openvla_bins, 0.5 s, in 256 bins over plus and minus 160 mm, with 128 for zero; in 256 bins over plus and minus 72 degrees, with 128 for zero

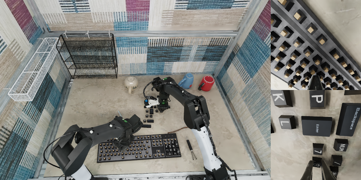R 171 132 1022, 2 70 71, 4 -71 70, 15. L -56 316 865, 0 65 76, 66 -57 49, 0. Camera 899, -2 -63 -78

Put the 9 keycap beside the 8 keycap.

128 128 128 128 128 128 82 128 128 128 128 128 128 0
